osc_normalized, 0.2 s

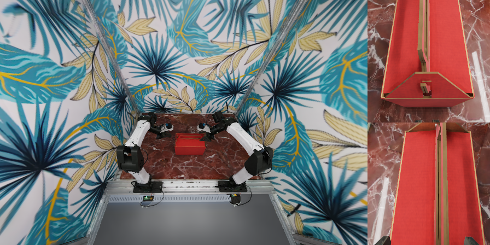R 292 -76 233, -2 73 -68, 100 0 -3, 62. L 304 153 221, -1 -77 -64, -100 2 0, 9. Camera -105 62 890, 63 -2 -78, -1 -100 2

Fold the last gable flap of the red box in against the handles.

[-0.004, 0.027, -0.026, -0.005, 0.004, -0.002, -0.35, 0.000, 0.000, 0.000, 0.000, 0.000, 0.000, 0.82]
